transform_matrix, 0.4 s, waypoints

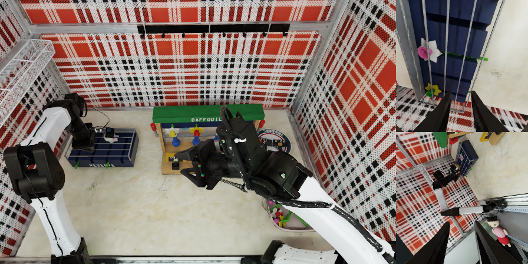R 178 -29 383, 33 81 -48, -52 -27 -81, 44. L 423 367 127, 12 2 -99, -98 -17 -12, 37. Camera -130 -72 877, 64 1 -77, 0 -100 -1
right matrix: 0.787 -0.521 0.330 0.178 -0.519 -0.272 0.810 -0.029 -0.332 -0.809 -0.485 0.383; gripper: 0.044
left matrix: 0.167 -0.979 0.118 0.423 -0.986 -0.166 0.019 0.367 0.001 -0.120 -0.993 0.127; gripper: 0.037

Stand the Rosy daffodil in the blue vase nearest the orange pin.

left matrix: 0.642 -0.690 0.334 0.416 -0.731 -0.682 -0.001 0.346 0.229 -0.244 -0.943 0.116; gripper: 0.030
